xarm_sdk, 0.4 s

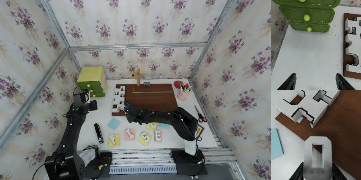R 290 83 63, 51 34 -79, 57 -82 2, 42. L 323 361 186, 70 10 -71, 14 -99 0, 67. Camera -124 35 866, 64 0 -77, -2 -100 -2
right.set_servo_cartesian([290.3, 82.7, 62.9, 178.7, -37.6, 35.7])
right.set_gripper_position(368)
left.set_servo_cartesian([323.4, 360.7, 186.2, -179.8, -44.8, 7.9])
left.set_gripper_position(594)

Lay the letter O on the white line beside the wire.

right.set_servo_cartesian([339.9, 39.8, 79.2, 179.8, -39.2, 26.3])
right.set_gripper_position(312)
left.set_servo_cartesian([323.2, 360.6, 186.0, -179.8, -44.8, 7.9])
left.set_gripper_position(603)
